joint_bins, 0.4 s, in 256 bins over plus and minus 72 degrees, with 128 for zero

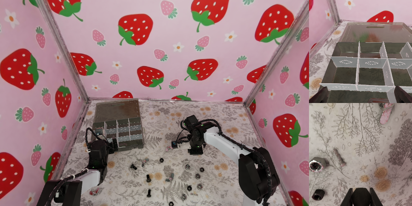R joints 27 111 83 -54 0 -66, 349 -129 64, 12 5 -99, 99 5 12, 25. L joints -1 84 23 35 -13 -4, 376 339 100, 88 22 -42, 23 -97 -2, 95. Camera -55 53 890, 67 2 -75, 3 -100 0

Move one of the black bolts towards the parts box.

145 141 141 124 128 128 0 128 128 128 128 128 128 255
